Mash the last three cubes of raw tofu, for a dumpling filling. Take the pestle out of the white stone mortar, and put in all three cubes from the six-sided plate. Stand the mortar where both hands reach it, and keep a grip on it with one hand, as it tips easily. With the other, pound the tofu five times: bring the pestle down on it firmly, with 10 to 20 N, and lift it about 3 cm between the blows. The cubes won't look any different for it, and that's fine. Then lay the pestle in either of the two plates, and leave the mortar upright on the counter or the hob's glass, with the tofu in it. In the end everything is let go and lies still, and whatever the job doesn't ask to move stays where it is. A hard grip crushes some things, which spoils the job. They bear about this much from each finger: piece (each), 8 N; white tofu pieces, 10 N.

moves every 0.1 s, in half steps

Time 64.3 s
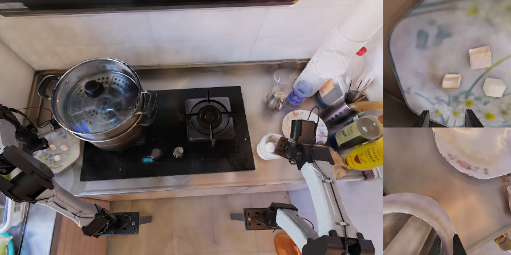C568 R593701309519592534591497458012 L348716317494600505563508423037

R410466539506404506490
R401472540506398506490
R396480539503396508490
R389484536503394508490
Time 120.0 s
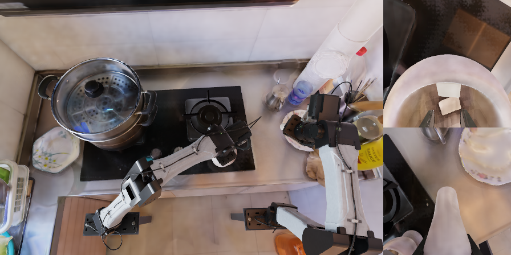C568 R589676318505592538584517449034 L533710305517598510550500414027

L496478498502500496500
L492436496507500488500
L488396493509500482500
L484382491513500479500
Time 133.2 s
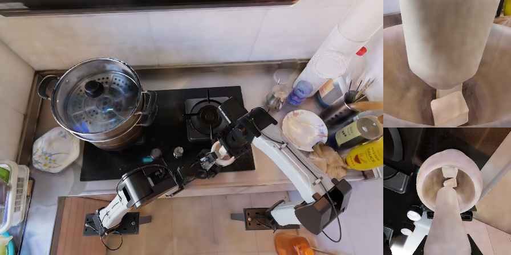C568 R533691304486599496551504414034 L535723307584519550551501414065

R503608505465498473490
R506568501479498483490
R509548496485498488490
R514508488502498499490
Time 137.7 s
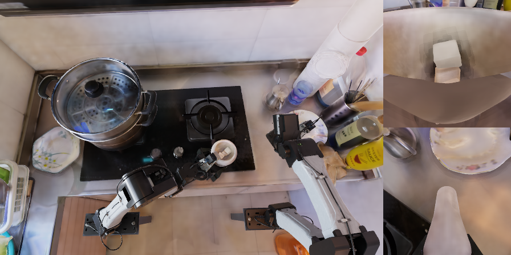C568 R587694317529586543555522419034 L534725306584521550551500414092

R673596499497496420490 L447470471498500504500
R661602496489496423490 L440422468
R649614496481496429490 L440388468503498493500
R619602497479494437490 L444344470507498488500
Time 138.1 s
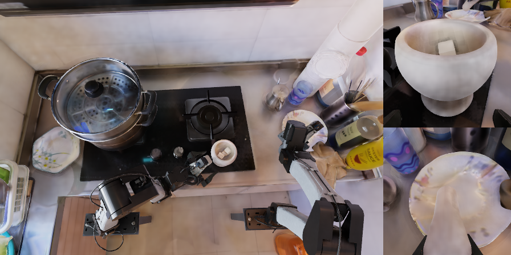C568 R612707327556563555560515422034 L524719300583527549551501414092

R592580501484492443490 L448324472507498488500
R559534506494492456490 L451352473501498497500
R539510500498494465490 L451390473496498508500
R525498490499498477490 L448472472485498524500
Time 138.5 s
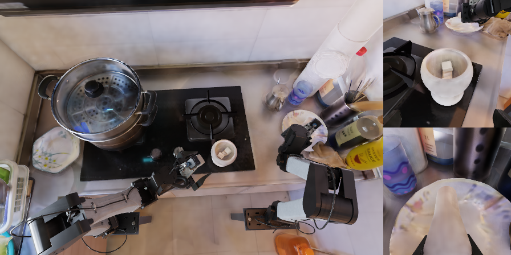C568 R622711335566541563567506426034 L513698293580536547550501414092

R519498482497502485490 L452516475479498533500
R515510473492504491490 L476506490489498519500
R516516470491506494490 L499478503
R515518468489506495490 L512460511506498491500
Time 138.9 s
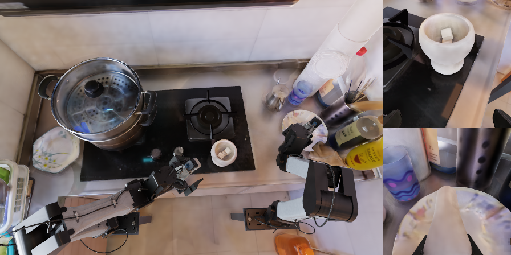C568 R623709336566538565568505427034 L507704289574552543550501414092

R515520468491506497490 L511464509506498491500
R513520469491508497490 L508468509504498492500
R513520469491508497490 L508468509504498492500
R510514476492506498490 L507474507503498493500
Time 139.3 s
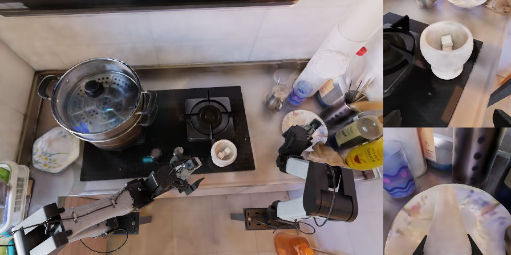C568 R624711334567539563567503426034 L508701290575550544550501414092

R509508484494504499490 L503484505
R506502491 L499494503
R501500494 L499498503
hold
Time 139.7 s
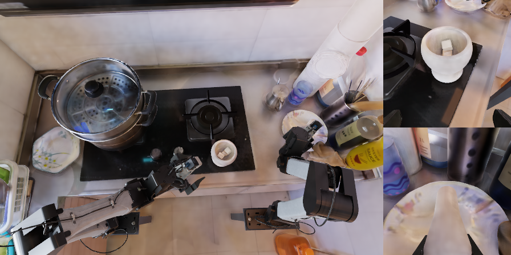C568 R625712332568540561566501425034 L508700290575549544550501414092

hold
R500496500
R499494503
R498494501
R499494503
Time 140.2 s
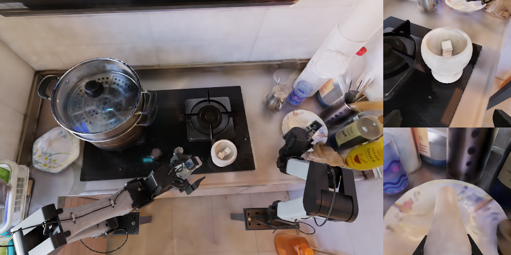C568 R625712332568540561566500425034 L508700290575548544550500414092

R499494503
R499494503
R499496503
R499496503
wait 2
R499514498497500499490
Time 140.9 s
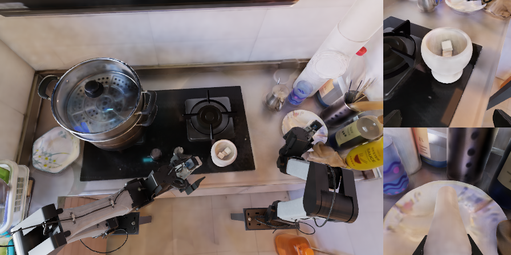C568 R625712332569540561566500425034 L508699290575548544550500414092

R499530496494500502490
R500558493489500502490
R499588488483500504490
R501580490488500503490
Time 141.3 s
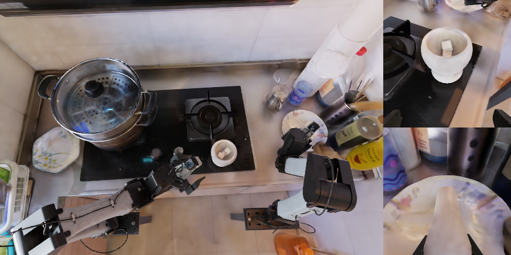C568 R625717332568541561566500425034 L508699290575548544550500414092

R501556494496500501490
R502528499500500500490
R502518499500500500490
R499516496
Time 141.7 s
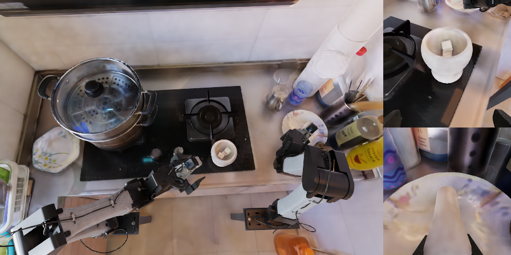C568 R625719333569538562566502425034 L508699290575548544550500414092

R498518494
R500524493494500502533
R500524493494500502533
R500524493494500502519
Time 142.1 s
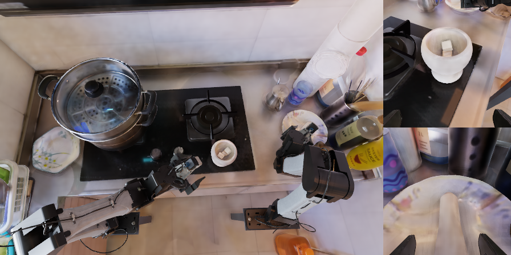C568 R625718333569537562566503425065 L508699290575548544550500414092

R500526493491500501500
R498506494496500501500
R496480498502500499500
R491434501511498498500
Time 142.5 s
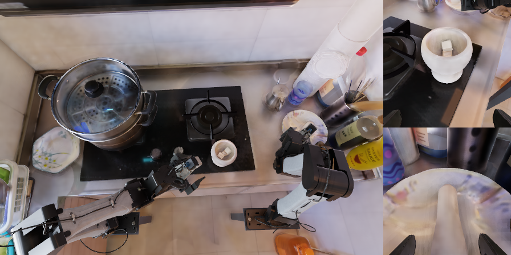C568 R625720332569540561566501425065 L508699290575548544550500414092

R487384506522498497500
R490332517529500500500
R491308523528500503500
R491310533516500513500
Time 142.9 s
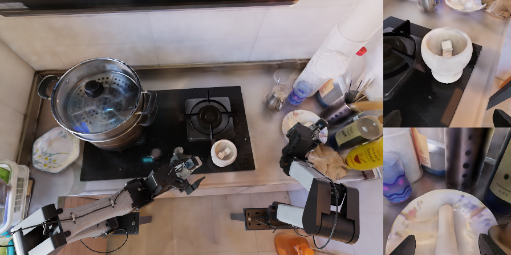C568 R625701331569540561565502424065 L508699290575548544550500414092

R490324531505500521500
R476410497479498533500
R462482468463496542500
R467502476478496532500
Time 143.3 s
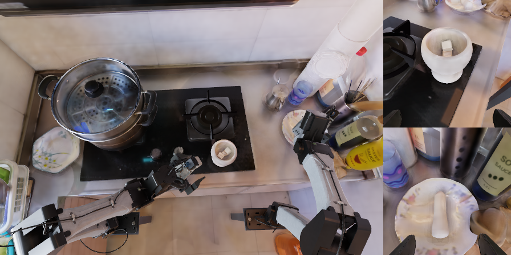C568 R621693325561565546565493424065 L508699290575548544550500414092

R478482507504496517500
R491468523514498507500
R493470519513498505500
R495470518512498504500
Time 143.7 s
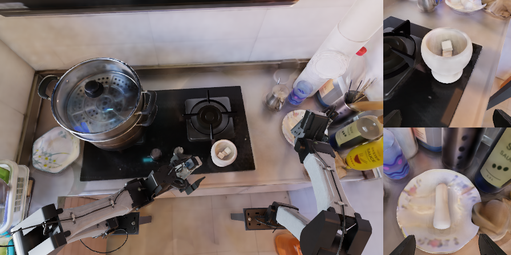C568 R620694325558567546565496425065 L508700290575548544550500414092

R495470518512498504500
R497474514509500503500
R497482507506500501500
R498490501
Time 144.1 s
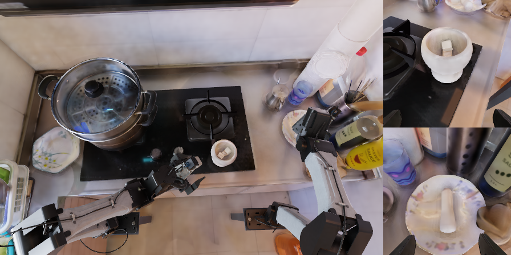C568 R620690327557566549566500424065 L508700290575548544550500414092

R499496498
hold
hold
hold
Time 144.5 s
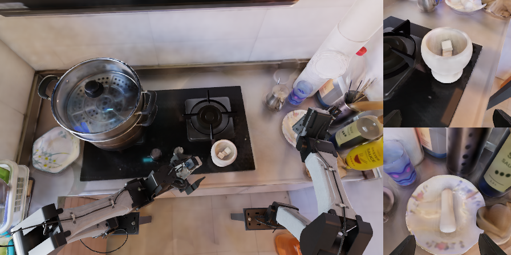C568 R620690327557566549566500424065 L508700290575548544550500414092

hold
hold
hold
hold
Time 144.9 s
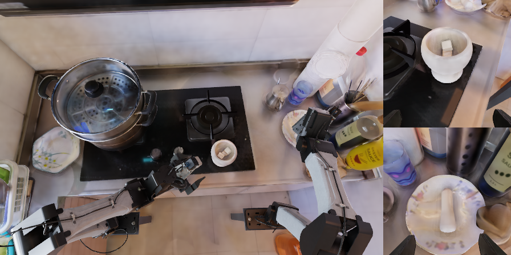C568 R620690327557566549566500424065 L508700290575548544550500414092

hold
hold
hold
hold
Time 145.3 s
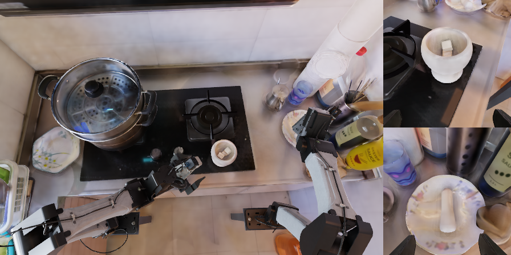C568 R620690327557566549566500424065 L508700290575548544550500414092

hold
hold
hold
hold
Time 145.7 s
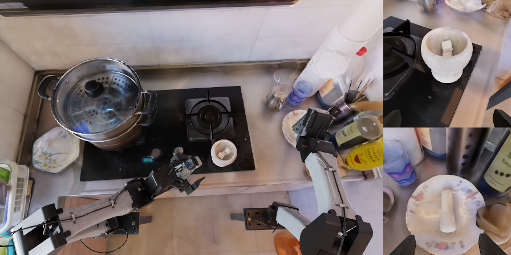C568 R620690327557566549566500424065 L508700290575548544550500414092

done
